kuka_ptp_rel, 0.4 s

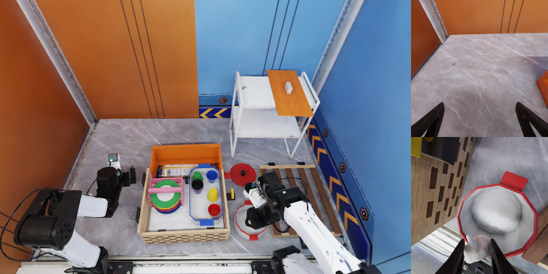R joints 15 57 38 -61 -17 -4, 149 -215 94, 9 32 -94, 36 -90 -27, 34. L joints -3 92 21 45 -11 0, 383 320 82, 90 16 -41, 13 -99 -9, 97. Camera -140 -52 891, 65 0 -76, -1 -100 -1

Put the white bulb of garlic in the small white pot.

R: PTP_REL {A1 0.12, A2 0.11, A3 0.26, A4 -0.08, A5 0.16, A6 0.08}
R: GRIP(30.9)
